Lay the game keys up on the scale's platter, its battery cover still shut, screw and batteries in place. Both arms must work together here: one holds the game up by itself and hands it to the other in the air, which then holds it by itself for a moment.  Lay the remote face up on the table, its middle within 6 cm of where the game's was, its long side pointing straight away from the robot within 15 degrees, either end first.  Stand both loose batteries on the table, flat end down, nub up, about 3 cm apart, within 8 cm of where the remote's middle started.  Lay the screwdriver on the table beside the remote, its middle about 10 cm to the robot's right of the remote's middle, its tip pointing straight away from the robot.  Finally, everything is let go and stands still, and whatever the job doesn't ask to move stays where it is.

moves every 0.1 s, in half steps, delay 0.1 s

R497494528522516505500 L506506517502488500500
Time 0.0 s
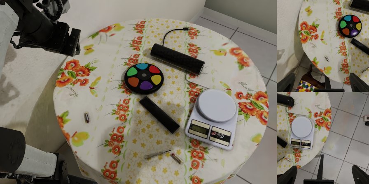C553 R601604327509589545597502475094 L449604366511589545596501473094

R494486557544532510500 L515512535503476497500
R453504567562540524494 L546536552501472496495
R413512571576538533494 L572560565497472495495
R381522569582534548491 L592580572491472496493
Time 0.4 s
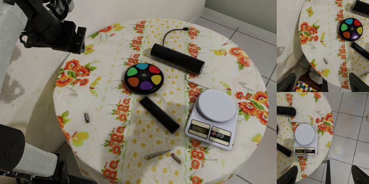C553 R596610332509584554593513465091 L454607370509589545598501479091

R372518573587530561494 L597584577491470496500
R373514579584524572491 L597586577491468496494
R376512580580520579494 L595588573491468498500
R385502576572514581493 L594590571491468498494
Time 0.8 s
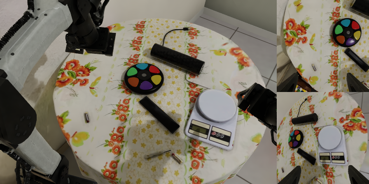C553 R573625337493565575581548466079 L471622380505593536599499488083

R390490573566510582500 L594586571493470498500
R403476567559506580494 L597578575497470497494
R411468564556502577500 L597574575497470497500
R418468558549498572495 L596580573497472497494
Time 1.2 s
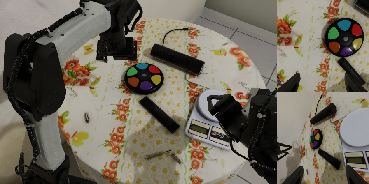C553 R555637344475545586557578475072 L486639389500596528600500499076

R420466551545494571500 L594588571498474499500
R421462547540490568500 L583592562498480499500
R420464545537486565500 L574594558498484500500
R418488543527486557495 L548576535498488500500
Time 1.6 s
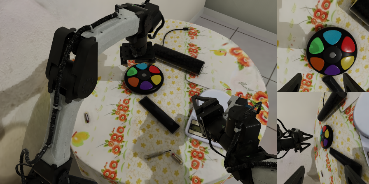C553 R544647351464531588532593480068 L501656400498597524600500508071

R416514544516484549495 L528560520499490502500
R426504543514486538500 L510530506500494502500
R436478551518488531500 L507512504
R453440545527492524500 L504508501
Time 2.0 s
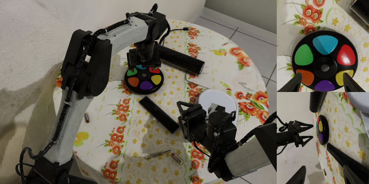C553 R534661356456530585516596475064 L505664403498597523599500512071

R468438529525494517500 L501510498
R480454509517494512500 L501510496
R481464505515494509500 L501510496
R483468504512494507500 L500510494
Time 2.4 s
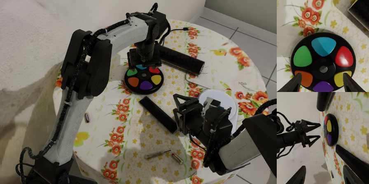C553 R532657360453521586510598481064 L506664404498597524599499512071

R483470504512496505500 L499510494
R484476504509496504500 L497510497
R491482504507498502500 L495508497
R497490503 L495506497
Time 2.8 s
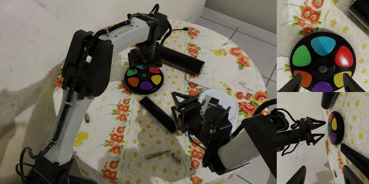C553 R530654360451517586508599485064 L506665404497597524599500513071

hold
hold
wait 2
L502514500500500500493
L504526501501500498493
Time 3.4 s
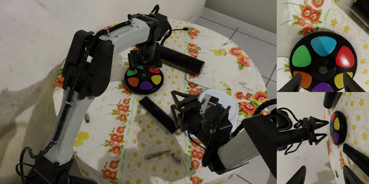C553 R529653361451515586508599487064 L506665404497597523599500513070

L502536500
L505538503
L505530505503500497500
L507528504501500498500
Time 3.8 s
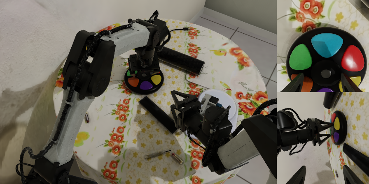C553 R529653361451515586508599487064 L505670402496597522599502513065

L505522503
L504524501
L502524500
L502524500
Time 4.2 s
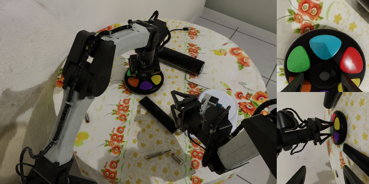C553 R529653361451515586508599487064 L506670403496597523599501513065

L502524500
L502524500
L501524498498500500492
L501524498498500500492
L499524496498500500489
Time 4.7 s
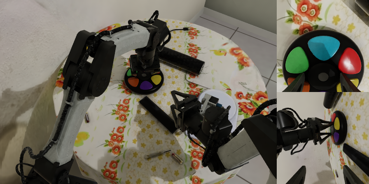C553 R529653361451515586508599487064 L506671403497597524599500513059

L499524494496500501493
L498524492494500501492
L496524491494500501493
L496524491494500501494
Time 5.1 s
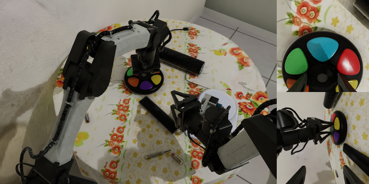C553 R529653361451515586508599487064 L507671404497597525599500512053

L496524491494500501494
L496524491494500501504
L496524491494500501500
L496524491494500501500
L496524491494500501500
L496524491494500501500
L496524491494500501500
L489508482491500504500
L485492475487500505500
L486468477487500505500
L489446480489500505500
L500416467490502502500
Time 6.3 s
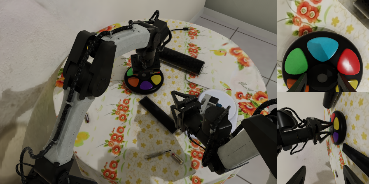C553 R529653361451516586508599486064 L506670404496597524599501513053

L514390455498506499500
L538374431503514495500
L558360409508522490500
L557356414511522487500
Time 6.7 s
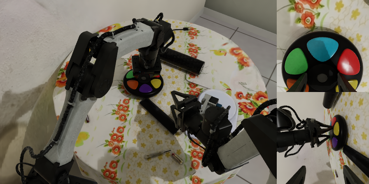C553 R529653361451516586508599486064 L506669398491598517599507511053

L541364426513516486500
L517392459511508487500
L499418480508502490500
L488430493506498492500
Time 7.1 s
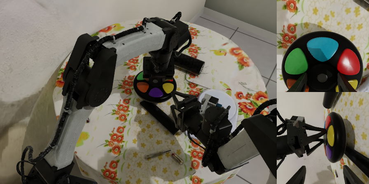C553 R529653361451516586508599486064 L516658385496598521600504498053

L491428496508498490500
L493428498508498490500
L494428500508498490500
L496428501510498489500
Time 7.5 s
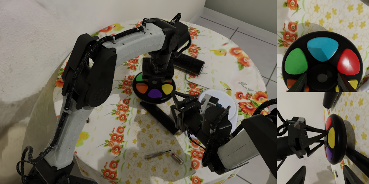C553 R529653361451516586508599486064 L516658384495598520600505498053

L499436502510498489500
L501450506508498490500
L504472507505500495500
L506492507
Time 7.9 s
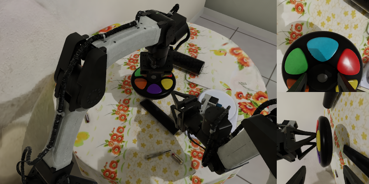C553 R529653361451516586508599486064 L514650384498597523600502499053

L505502505
L505508503
L505508503
L504508501
L502508501
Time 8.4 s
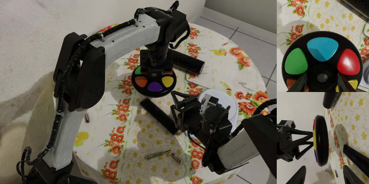C553 R529653361451516586508599486064 L515649384500597524600501499053

L502508501
L502508501
L502508501
L502510500
L502510500
L502510500
L500510498
L500508500
hold
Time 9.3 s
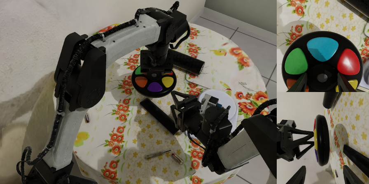C553 R529653361451516586508599486064 L515649385499597523600501499053

hold
hold
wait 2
R493506512500500500495
R485510524498500499495
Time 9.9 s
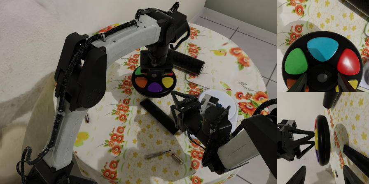C553 R529653361451516586508599487063 L515650385499597523600501499053

R474514537498500499495
R469528543
R477536539493502498500
R486538534491504498500
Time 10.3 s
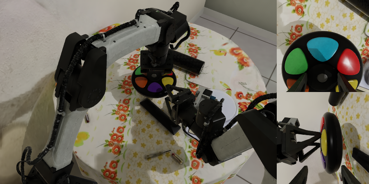C553 R524650367449512585507599490057 L515650385499597523600501499052

R497532521493506498500
R503528514493506498500
R507528504493506498500
R507528504493506498500
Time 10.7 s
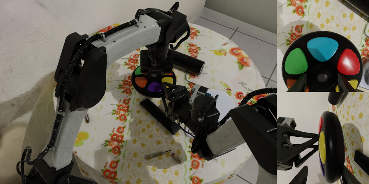C553 R522651370448512585507599490057 L515650385499597523600501499052

R507528504493506498488
R508528506493506498488
R507522504493504498481
R505510505496504499487
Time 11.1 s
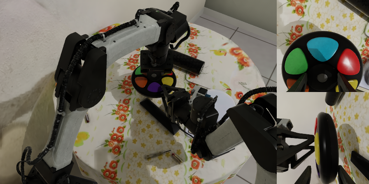C553 R522654370449514585508599488042 L515650385499597523600501499052

R503504503498502500476
R503502503498502500482
R502502501500502500484
R502502501500500498485
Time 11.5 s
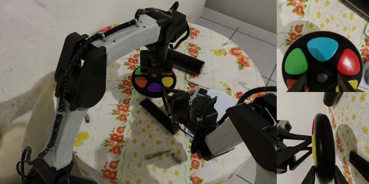C553 R522654370450515585507599487031 L515650385499597523600501500052

R502502501501500498485
hold
hold
L498498500500500500518
L498498500502500500518
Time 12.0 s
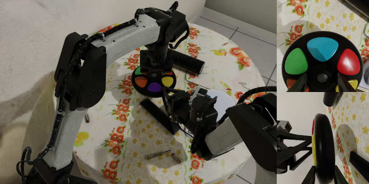C553 R522655370450516585507599486030 L515650385499597523600501500055

R500500500502500500487 L498500500500500500512
R499474502509500504487
R499460504514500507487 L498502499
R497460505514500507490 L498500499
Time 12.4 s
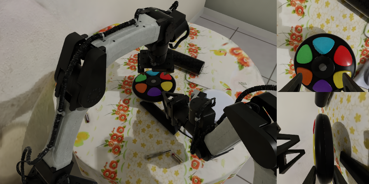C553 R523660370451522584511597481029 L515650385499597523600501500069

R497460503512500507490 L494502493499500502500
R499464502512500505490 L489504488495500505500
R499470502510500506490 L485488483493500506500
R498474500507500504490 L484474479494500508500
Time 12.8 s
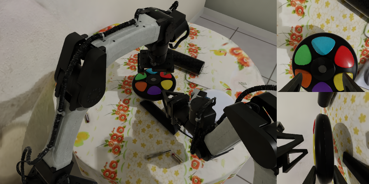C553 R523658370451519585510598484029 L514650385499597523600501500069

R496480499505496503490 L496444491500504500500
R493488496 L507424504507510494500
R509492485498492500490 L474434504504508493500
R523498476496488499490 L434452500501506496500
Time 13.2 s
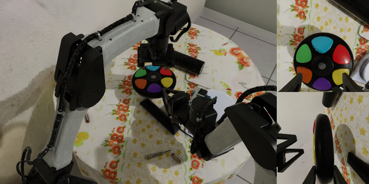C553 R523655370451516586509599487029 L515642386501597525600499498069

R564502457491488496490 L417474490
R598510447486490495490 L419480491496500499500
R622516435482492494490 L456484490
R625522430478490493490 L486492487497504495500
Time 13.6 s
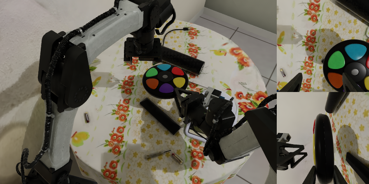C553 R536651366452515586508599488029 L503638387499597525600501498069

R621526424478486493490 L499498486497504495500
R619532423476486496490 L502496485497502495500
R621532431479490497490 L503494487499502494500
R620534437481494499490 L503494487498502492500
